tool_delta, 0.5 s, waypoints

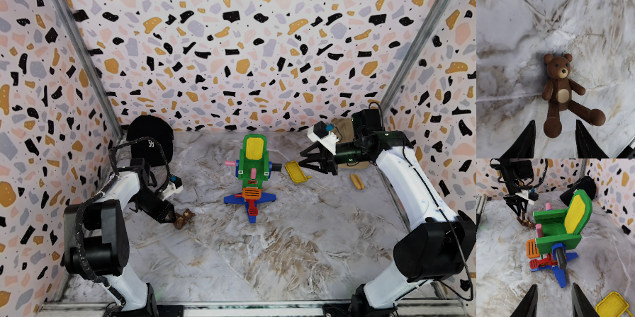R 208 573 495, -85 49 22, 24 -1 97, 33. L -214 799 424, 37 93 3, 76 -29 -59, 40. Camera 867, 2 76 65, 100 -3 0

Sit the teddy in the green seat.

R500500500500500500501 L505498506500500500501
